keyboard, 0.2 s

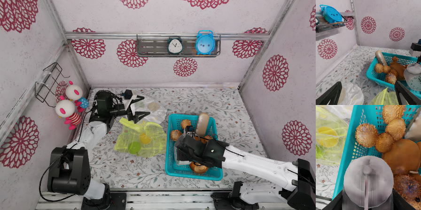R 128 733 316, -18 86 48, 98 15 10, 62. L -63 605 490, 94 11 32, 32 6 -95, 91. Camera 885, 0 78 63, 100 0 0

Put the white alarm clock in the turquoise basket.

R> a1 f12 w1 k1 l2 x41
